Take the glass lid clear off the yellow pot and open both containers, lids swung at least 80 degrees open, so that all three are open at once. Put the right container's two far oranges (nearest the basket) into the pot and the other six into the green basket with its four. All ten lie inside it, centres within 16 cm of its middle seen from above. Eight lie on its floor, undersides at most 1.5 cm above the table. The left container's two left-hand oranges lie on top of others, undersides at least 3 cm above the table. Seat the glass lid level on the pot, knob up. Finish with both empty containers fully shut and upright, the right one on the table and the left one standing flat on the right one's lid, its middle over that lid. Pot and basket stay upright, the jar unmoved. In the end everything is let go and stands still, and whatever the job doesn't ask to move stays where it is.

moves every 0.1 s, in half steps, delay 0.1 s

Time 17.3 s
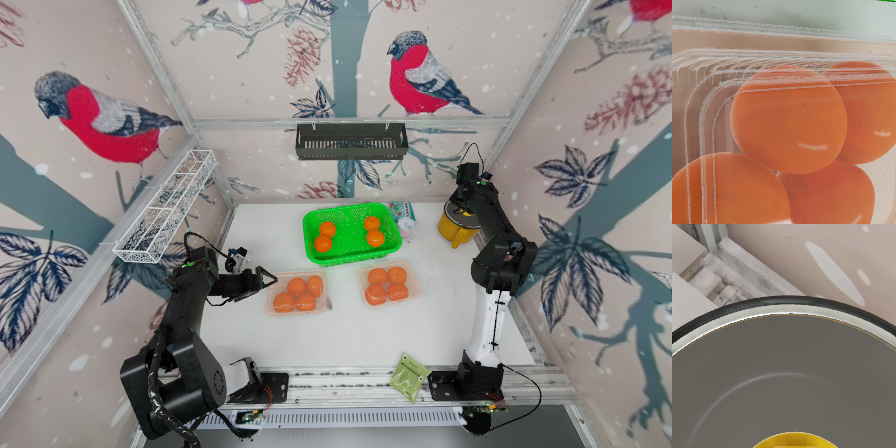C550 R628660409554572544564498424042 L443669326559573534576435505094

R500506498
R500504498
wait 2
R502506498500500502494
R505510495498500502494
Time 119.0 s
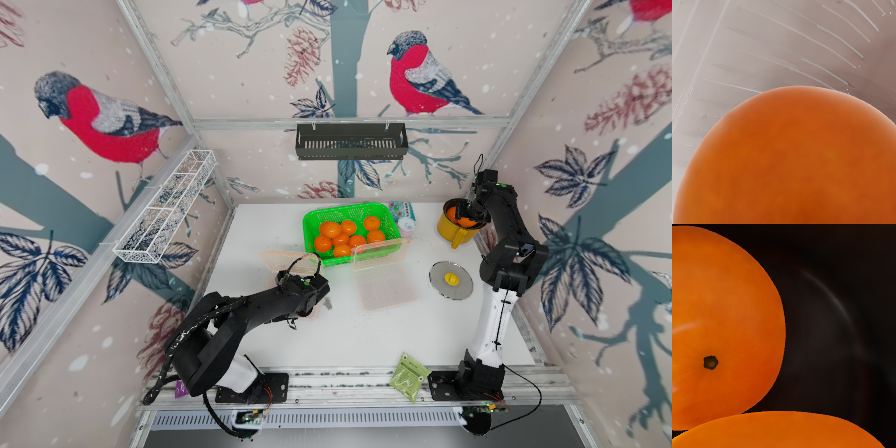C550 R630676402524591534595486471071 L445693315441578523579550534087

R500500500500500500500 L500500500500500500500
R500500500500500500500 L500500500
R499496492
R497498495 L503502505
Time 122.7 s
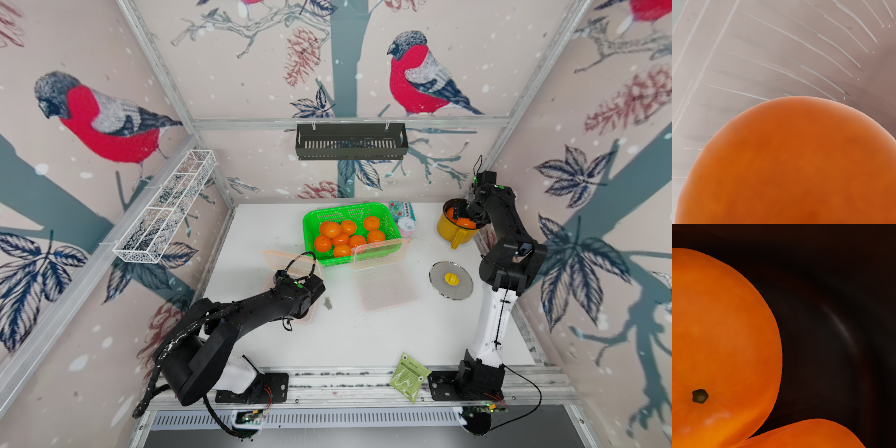C550 R630675403524590536595486471083 L443692317443577529581548532087

R501504496 L493524523505508497500
R497484492 L496518516502506498500
R496462487 L500510512
R491430481 L503506508500504500494
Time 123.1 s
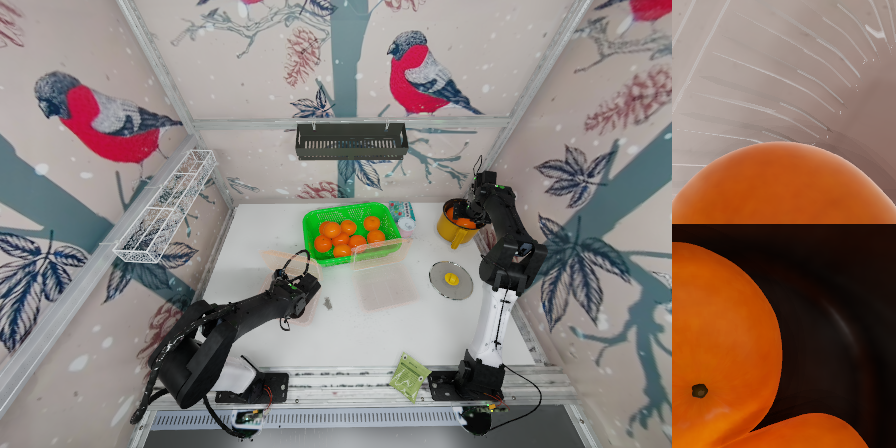C550 R630673402524590535595486471082 L442695319445577531583547531087

R489410474 L501504506500502500494
R482426459498502500500 L499504504500502500488
R473452446496504499500 L499504504500500500488
R463482422494506499500 L500504502500500500488
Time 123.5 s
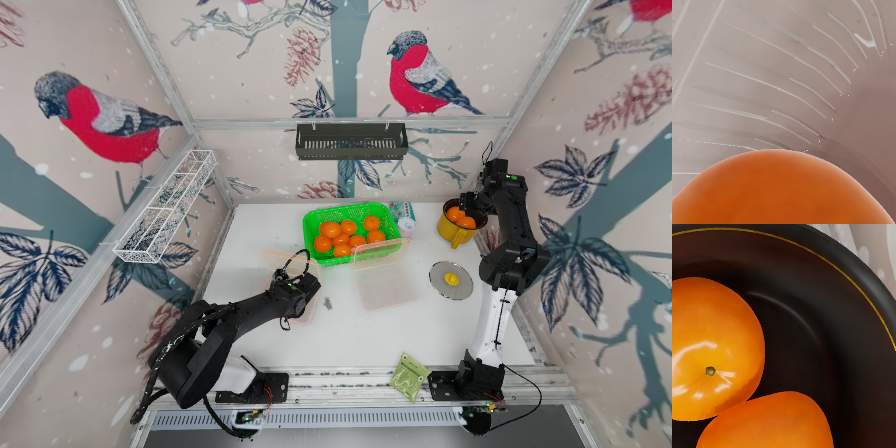C550 R629661401525589538595486470083 L442695320445577532583546531076

R459466416506508497500 L500504502500500500488
R457446405523512493494 L500504502498500500488
R455434403536516491494 L500504502498502500488
R451446392540518489488 L504480499498502500494
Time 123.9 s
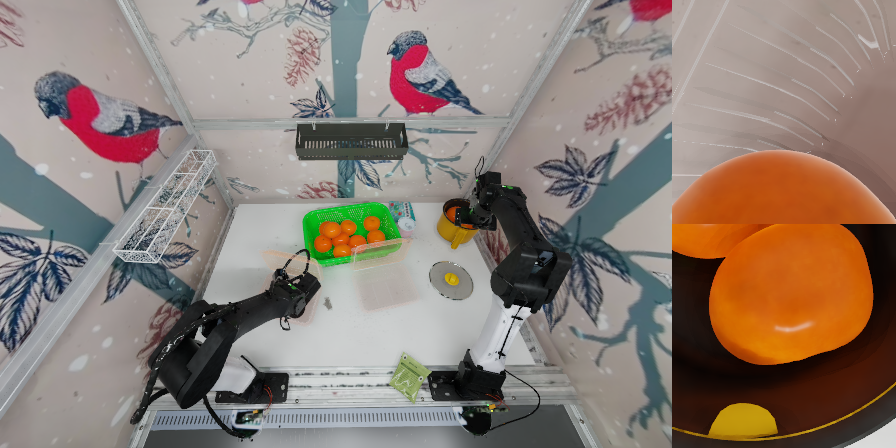C550 R620664380524592531594486470077 L442695320445577532583546531071

R447462390540520491488 L508458497498500500494
R448480384537520493488 L519416491500500498494
R448486382537522493488 L530384488505500495504
R451492378539522495488 L543362480511498477500
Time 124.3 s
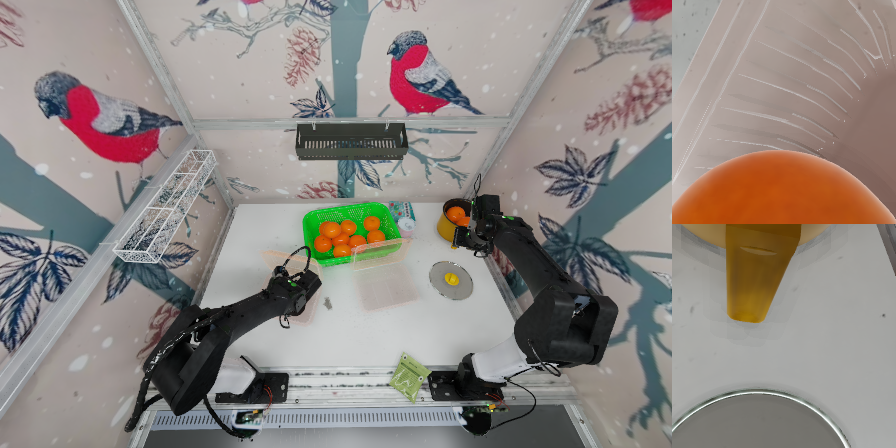C550 R609664358528587540592487464059 L445685320447577534584545531071

R451494376539522495488 L545358468513494463500
R456500379539522497489 L555358480505492452500
R460508381538522499493 L565360495495494447500
R473518401532522500500 L581366515488494442500
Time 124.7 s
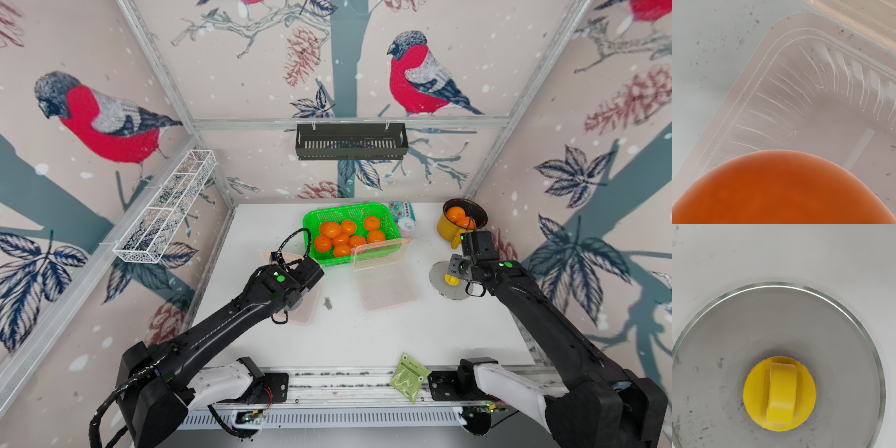C550 R597665336530580552591492460044 L454659320465583543591521535071

R487524419528522502500 L585376524484496439500
R508536459520522501500 L590398535480496439500
R518548484514518498500 L595412544478496438500
R528548514510516497500 L600442563478494438500
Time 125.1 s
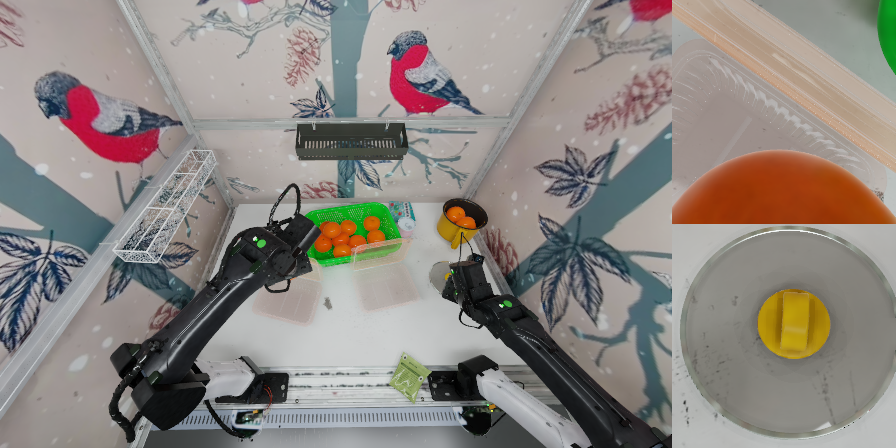C550 R594671326531576558590497456044 L467637329490591540592493538071

R529540534512512498500 L606464578481494437500
R524518534514508500500 L612496596479492434500
R511506524514502500500 L622512612481490433500
R502492514514500500500 L628530623483488433500
